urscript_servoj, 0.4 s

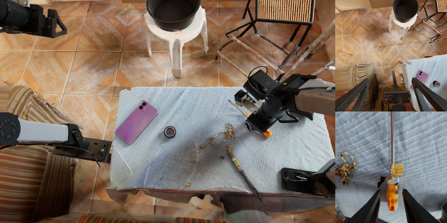R joints 46 91 51 -50 1 -5, 171 -220 20, -1 -1 -100, 78 -63 0, 46. L joints 11 77 99 -85 7 12, 276 436 304, 47 -3 -88, -4 -100 1, 92. Camera -84 -1 715, 35 14 -93, 16 -98 -9
servoj([0.7990, 1.5905, 0.8904, -0.8714, 0.0150, -0.0960]) # right
rq_move(127) # right
servoj([0.1988, 1.3361, 1.7323, -1.4766, 0.1303, 0.2057]) # left
rq_move(0) # left

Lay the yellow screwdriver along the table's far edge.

servoj([0.7990, 1.5920, 0.8904, -0.8714, 0.0149, -0.0960]) # right
rq_move(253) # right
